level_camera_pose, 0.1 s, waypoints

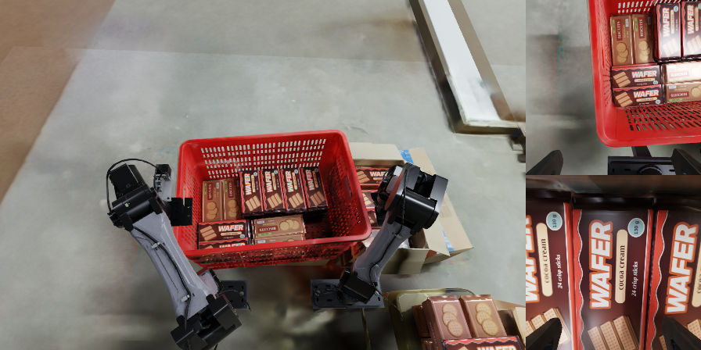R 446 1022 394, 27 96 1, 2 0 -100, 84. L -244 716 282, -1 93 36, 100 0 3, 91. Camera 1480, 0 88 48, 100 0 0
R611756348527596501502500400084 L439679321499593536600500503091

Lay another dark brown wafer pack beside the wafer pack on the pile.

R613757349533594500499500400083 L439679321500593536600499503092
